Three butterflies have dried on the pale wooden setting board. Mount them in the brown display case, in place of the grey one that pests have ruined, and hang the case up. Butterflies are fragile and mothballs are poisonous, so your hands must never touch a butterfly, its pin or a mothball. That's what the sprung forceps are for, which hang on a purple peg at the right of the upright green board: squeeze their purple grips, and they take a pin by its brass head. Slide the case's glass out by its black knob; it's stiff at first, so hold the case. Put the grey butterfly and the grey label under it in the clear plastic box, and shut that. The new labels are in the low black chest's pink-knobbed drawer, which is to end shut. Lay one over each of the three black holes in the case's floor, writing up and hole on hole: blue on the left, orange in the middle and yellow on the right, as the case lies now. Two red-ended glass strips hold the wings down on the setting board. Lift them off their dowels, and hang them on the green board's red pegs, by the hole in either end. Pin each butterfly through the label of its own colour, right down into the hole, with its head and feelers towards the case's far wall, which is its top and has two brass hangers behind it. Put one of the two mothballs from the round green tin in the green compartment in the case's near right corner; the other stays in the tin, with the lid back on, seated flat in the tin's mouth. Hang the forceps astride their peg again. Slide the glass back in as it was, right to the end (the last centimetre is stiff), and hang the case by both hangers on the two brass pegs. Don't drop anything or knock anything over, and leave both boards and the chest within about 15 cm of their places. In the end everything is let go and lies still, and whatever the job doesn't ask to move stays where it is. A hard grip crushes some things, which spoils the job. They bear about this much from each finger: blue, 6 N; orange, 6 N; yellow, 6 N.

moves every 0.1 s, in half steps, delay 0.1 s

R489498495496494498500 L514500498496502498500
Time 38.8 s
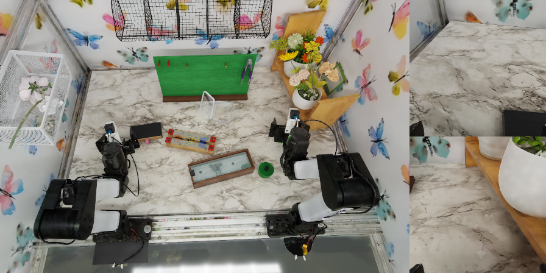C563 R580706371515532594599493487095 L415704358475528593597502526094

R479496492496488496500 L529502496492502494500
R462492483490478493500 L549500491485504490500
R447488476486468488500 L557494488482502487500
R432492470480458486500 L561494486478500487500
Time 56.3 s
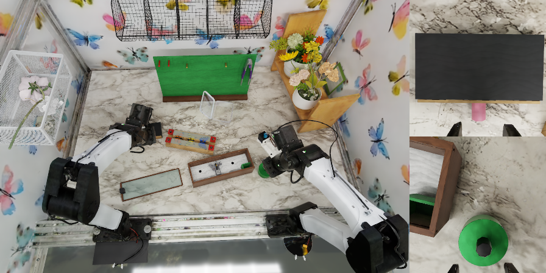C563 R557709324488596527589499545038 L439714357493591542599500516034

R504492511510524507500
R501488512511520505500
R498484513509514504500
R496482513509508504500
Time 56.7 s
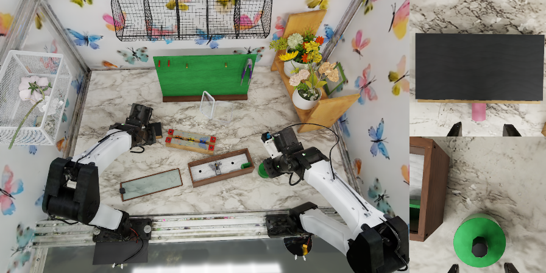C563 R558710324490595528593499538038 L439714357493591542599500516034

R496482513509506504500
R496482512509506504500
R496482512509506504500
R496484509507504504500
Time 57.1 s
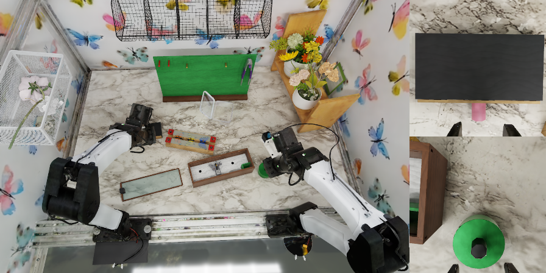C563 R558709325490595530594499535038 L439714357493591542599500516034

R496488509
R496492507
R498492508
R499492506
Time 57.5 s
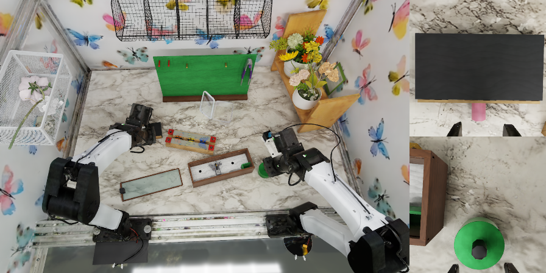C563 R558709325490594531594499535038 L439714357493591542599500516034

R497492505
R498494504
hold
hold
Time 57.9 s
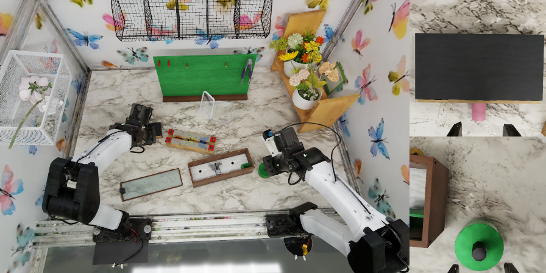C563 R557708326489594532594499535038 L439714357493591542599500516034

hold
R499514497499498502500 L501512498
R497526496 L500526496
R498536495 L500536496
R499546488496496500500 L501542494
R499540488495496502500 L501536494499500502500
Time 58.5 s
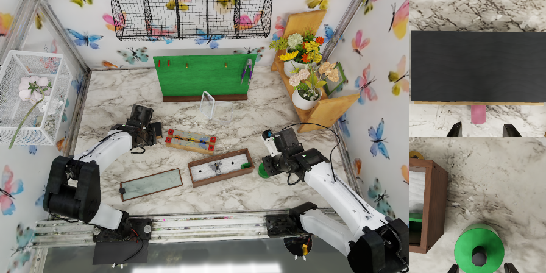C563 R557710326489594533594499534038 L439718356493591541599500516034

R499536493 L501528498
R499534493 L499522502
R500536491 L496524500
R501538489494498499500 L495526497
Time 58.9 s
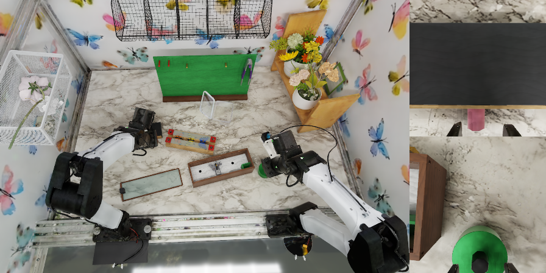C563 R557713326488593534594499535038 L440721356494591541599500515034

R501536489 L496528496
R501534489 L495524497
R501528489 L496518498
R501522489 L496512498
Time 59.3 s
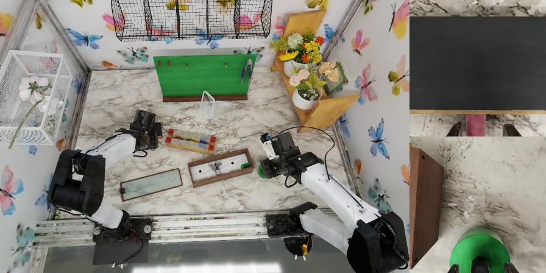C563 R557715326489594533594499535038 L440723356494591541599500515034

R501520489 L495510497
R502520487 L494510495
R503520486494498499500 L495510493
R503520486494498499500 L494508495
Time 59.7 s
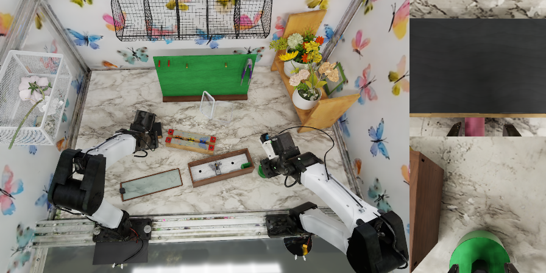C563 R557716327488593534594499535038 L440724356494591541599500515034

R503518486 L496504498
R502510492
R499504497
hold
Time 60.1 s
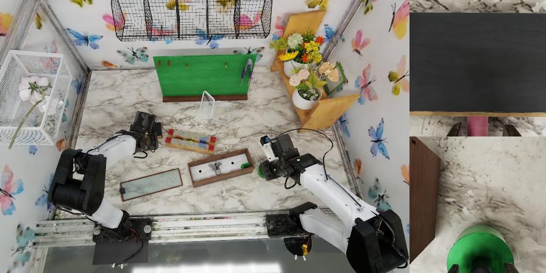C563 R557718325489594531594499535038 L439724356493591541599500516034

hold
hold
hold
R500500500500500500471 L500500500500500500475
R500500500500500500471 L500500500500500500475
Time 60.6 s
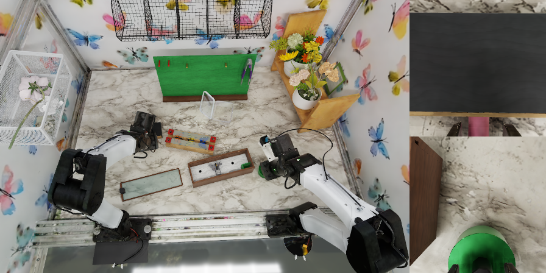C563 R557718325489594531593499536024 L439724356493591541599501516024

R500488500500500500485 L502500487500500500486
R500476500500500500494 L504500478
R501452498500500500494 L507500459
R502428501502500501494 L508500444
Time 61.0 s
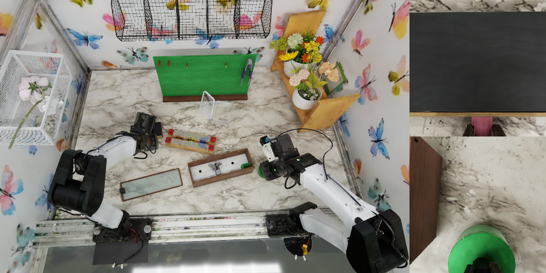C563 R557717324489595530593499536016 L439725354492590543599501516015

R510420512506506501490 L510500436496500498506
R523426516506512501490 L510498436
R547458522501524498490 L508498444
R563478530499532497490 L505496451
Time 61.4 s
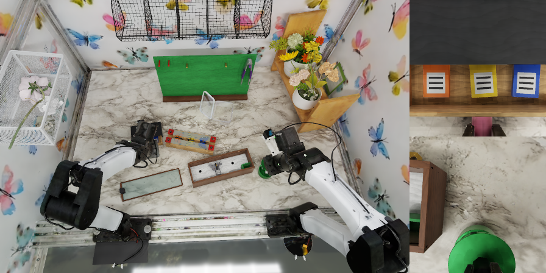C563 R561707328491594534596499528016 L441725345492590543599501516015

R572498539499536497490 L503496468
R574508544502536496490 L502496479
R556504544505528498490 L500496487
R555508547509528500490 L499496488
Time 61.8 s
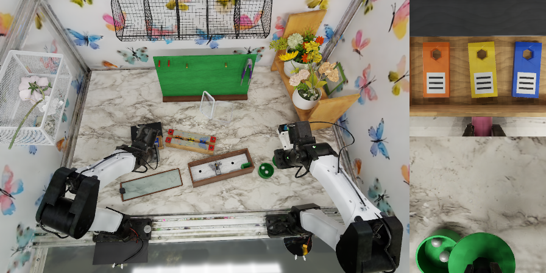C563 R572710332498595532600499509016 L441725343492590543599501516015

R554516549509528500490 L499496488
R555520546506528501490 L499496488
R544528538506522501490 L498496490
R535528529504516500490 L498496495
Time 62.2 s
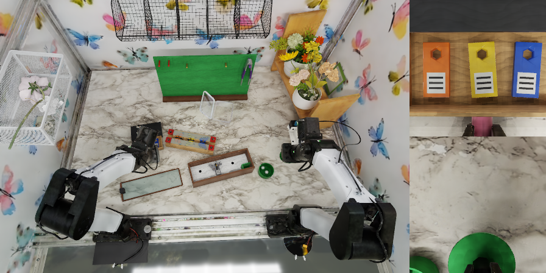C563 R580714337502595532600499497016 L441725342492590542599501516015

R527526522504514500490
R519518521504510500490
R512516517506508501490
R509514513504506500490
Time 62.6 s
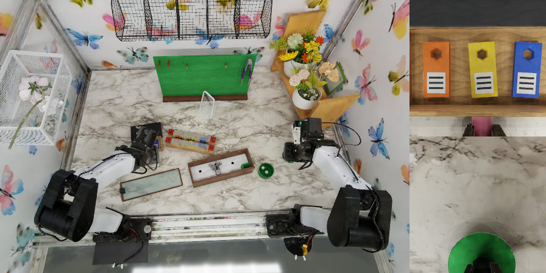C563 R583719339503595532600499493016 L441724341493591541599501516015

R507516508504506502490
R505514507
R505514507
R504514506
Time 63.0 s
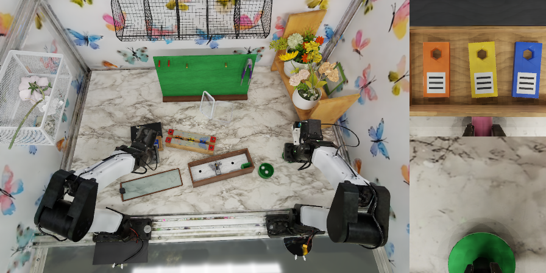C563 R583721339503594533600499492016 L441724341492591541599501516015

R504514506
R502510505
R502504505
R502500505
